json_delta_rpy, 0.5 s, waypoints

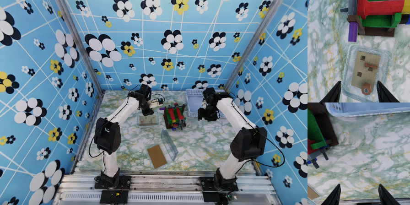R 337 -253 167, 8 2 -100, -9 -100 -2, 60. L 412 97 166, 31 -32 -89, -94 -26 -23, 52. Camera -124 65 896, 64 1 -77, 1 -100 0

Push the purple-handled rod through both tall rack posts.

{"right": {"position": {"x": -0.6, "y": 0.3, "z": -0.8}, "rotation": {"roll": -0.1, "pitch": 0.0, "yaw": 0.0}}, "left": {"position": {"x": -30.9, "y": 69.6, "z": 10.0}, "rotation": {"roll": -0.7, "pitch": -1.7, "yaw": 6.2}, "grip": 0.63}}
